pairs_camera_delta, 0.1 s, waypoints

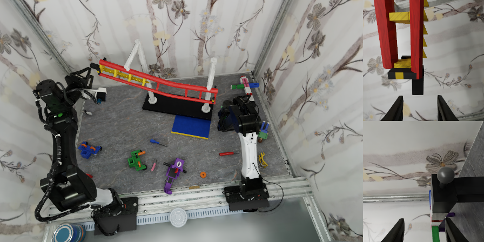R 373 -123 1083, 82 -51 26, 1 46 89, 49. L -374 -190 767, 32 -78 53, -22 48 85, 42. Camera 961, -2 -51 -86

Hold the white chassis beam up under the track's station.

R: position x=-2 y=+5 z=+10 rotation rx=-2.4 ry=+0.5 rz=+0.1 grip=-1 | L: position x=-5 y=-4 z=-7 rotation rx=+1.3 ry=-0.8 rz=-1.0 grip=+1
